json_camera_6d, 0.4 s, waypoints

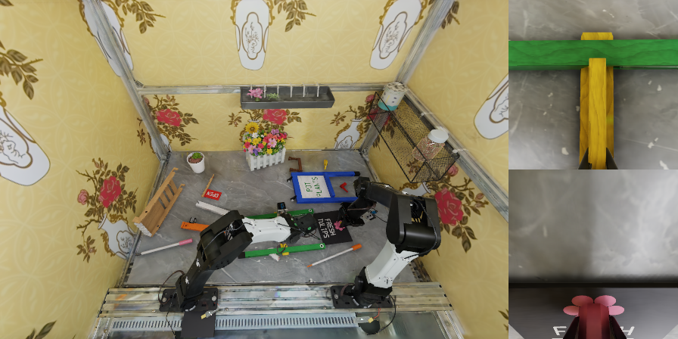R 381 236 924, -25 66 71, 12 74 -66, 22. L 116 260 905, -4 19 98, 99 -10 6, 10. Camera 889, -1 -65 -76
{"right": {"position": [0.381, 0.236, 0.924], "rotation": [0.960, 0.084, 0.266, 0.117, 0.745, -0.657], "gripper": 0.022}, "left": {"position": [0.116, 0.260, 0.905], "rotation": [-0.109, -0.978, 0.180, 0.993, -0.099, 0.064], "gripper": 0.010}}

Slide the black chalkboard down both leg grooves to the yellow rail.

{"right": {"position": [0.370, 0.234, 0.922], "rotation": [0.960, 0.090, 0.266, 0.109, 0.753, -0.649], "gripper": 0.000}, "left": {"position": [0.116, 0.260, 0.905], "rotation": [-0.108, -0.978, 0.181, 0.993, -0.097, 0.065], "gripper": 0.000}}
